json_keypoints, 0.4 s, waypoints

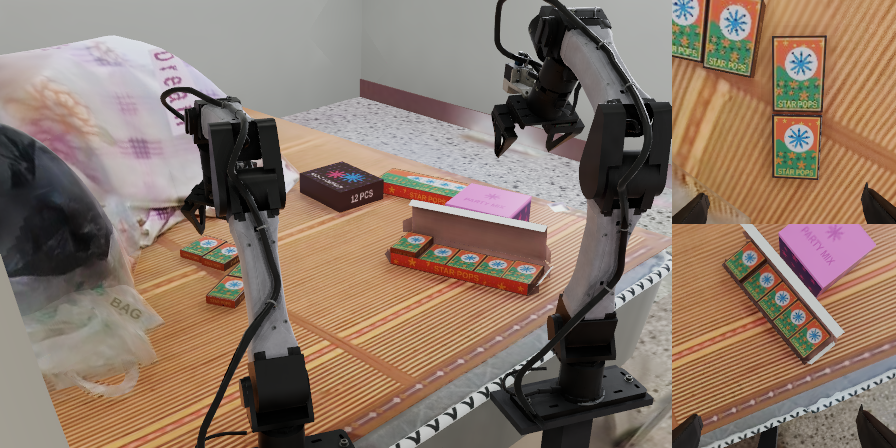R 278 -271 298, 46 1 -89, 1 -100 -1, 92. L 484 192 120, 24 -10 -96, -61 -79 -8, 91. Camera -914 468 783, 86 -30 -42, -33 -95 0
{"right": {"points": [222.1, -272.7, 404.4, 277.3, -215.2, 298.8, 278.2, -327.0, 297.5]}, "left": {"points": [454.6, 203.4, 235.9, 450.0, 148.1, 115.9, 517.8, 235.2, 124.3]}}

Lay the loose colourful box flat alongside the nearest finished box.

{"done": true}
